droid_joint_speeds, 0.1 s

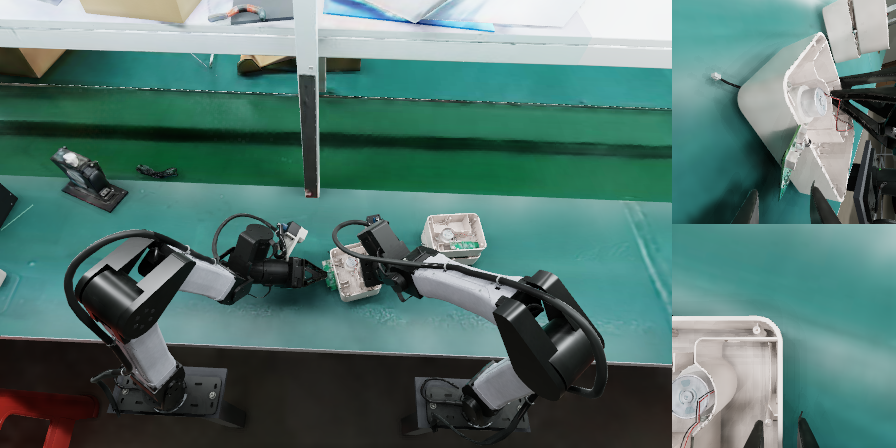R joints 40 92 47 -19 12 20, 290 -107 46, 47 14 -87, 29 -96 0, 18. L joints -31 103 31 34 41 -40, 262 24 40, 18 -86 -47, -29 -50 81, 28. Camera -100 -19 884, 51 1 -86, 4 -100 1

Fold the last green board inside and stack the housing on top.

[0.05, -0.02, -0.01, 0.00, 0.05, 0.03, 0.81, -0.03, 0.07, 0.03, 0.05, -0.03, -0.03, 0.69]
